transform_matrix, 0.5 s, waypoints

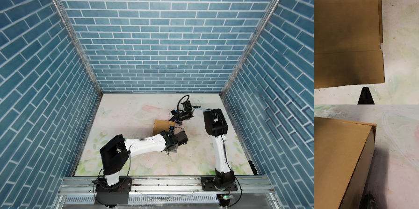R 428 -46 16, -10 88 -46, 99 12 1, 0. L 202 -20 88, 36 -9 -93, -18 -98 2, 0. Camera -121 66 888, 64 -1 -77, -1 -100 1
right matrix: -0.062 0.993 -0.101 0.428 0.456 0.118 0.882 -0.046 0.888 0.008 -0.460 0.016; gripper: 0.000
left matrix: 0.915 -0.179 0.360 0.202 -0.158 -0.984 -0.087 -0.020 0.370 0.023 -0.929 0.088; gripper: 0.000

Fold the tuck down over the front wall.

right matrix: -0.034 0.992 -0.123 0.421 0.424 0.126 0.897 -0.044 0.905 -0.022 -0.425 0.018
left matrix: 0.909 -0.158 0.387 0.206 -0.152 -0.987 -0.045 -0.014 0.389 -0.018 -0.921 0.089
